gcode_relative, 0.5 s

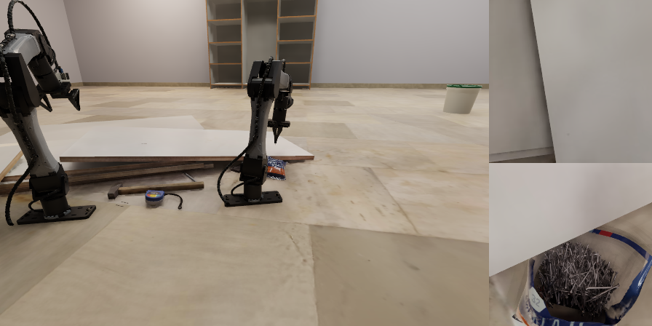R 283 -465 127, -3 11 -99, -29 -95 -10, 0. L 272 354 295, 45 0 -89, 1 -100 1, 93. Camera -738 -174 430, 92 -14 -36, -15 -99 -1

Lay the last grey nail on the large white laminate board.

T1 G91 G1 X2.9 Y12.1 Z2.0 A0.0 B-0.5 C2.1 S0.0
